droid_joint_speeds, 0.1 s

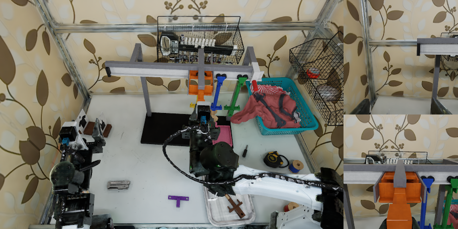R joints 68 86 62 54 71 -29, 283 -29 412, 98 -8 15, -8 -100 0, 22. L joints 6 24 30 5 1 0, 256 326 381, 98 8 20, 9 -100 -2, 68. Camera -115 49 881, 62 2 -78, 0 -100 -2

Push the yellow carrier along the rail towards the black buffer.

[-0.01, 0.00, -0.01, 0.00, -0.01, 0.01, 0.81, 0.00, 0.00, 0.00, 0.00, 0.00, 0.00, 0.28]
